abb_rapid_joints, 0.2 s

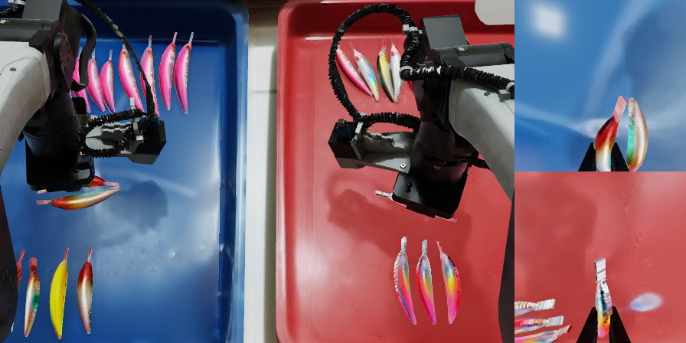R joints 6 125 94 -60 0 -62, 407 -189 22, -1 0 -100, 93 -37 -1, 11. L joints -3 132 106 -64 0 79, 441 211 17, -1 1 -100, -99 -14 1, 13. Camera 10 3 859, 46 -1 -89, -1 -100 0
T_ROB_R: MoveAbsJ [6.0,124.9,94.5,-60.3,0.2,-62.2], vmax, fine, tool0;
T_ROB_R: g_MoveTo 10.6;
T_ROB_L: MoveAbsJ [-2.7,132.5,106.3,-64.5,-0.4,79.1], vmax, fine, tool0;
T_ROB_L: g_MoveTo 13.3;

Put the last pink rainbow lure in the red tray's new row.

T_ROB_R: MoveAbsJ [6.0,124.4,94.7,-60.7,0.2,-62.2], vmax, fine, tool0;
T_ROB_R: g_MoveTo 4.4;
T_ROB_L: MoveAbsJ [-2.8,131.6,106.8,-65.7,-0.4,79.1], vmax, fine, tool0;
T_ROB_L: g_MoveTo 7.7;
